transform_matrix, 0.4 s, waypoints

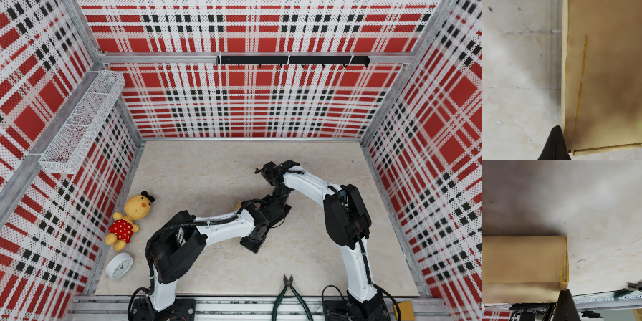R 286 -48 57, -36 23 -90, -53 -85 0, 0. L 216 8 40, 10 -6 -99, 84 -53 12, 0. Camera -96 57 911, 62 1 -78, 1 -100 0
right matrix: 0.764 -0.533 -0.365 0.286 -0.479 -0.846 0.234 -0.048 -0.433 -0.004 -0.901 0.057; gripper: 0.000
left matrix: 0.529 0.843 0.102 0.216 0.849 -0.525 -0.061 0.008 0.002 0.118 -0.993 0.040; gripper: 0.000

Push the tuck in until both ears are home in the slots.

right matrix: 0.763 -0.533 -0.365 0.286 -0.479 -0.846 0.234 -0.048 -0.433 -0.004 -0.901 0.057
left matrix: 0.528 0.842 0.109 0.219 0.849 -0.524 -0.067 0.007 0.001 0.128 -0.992 0.041
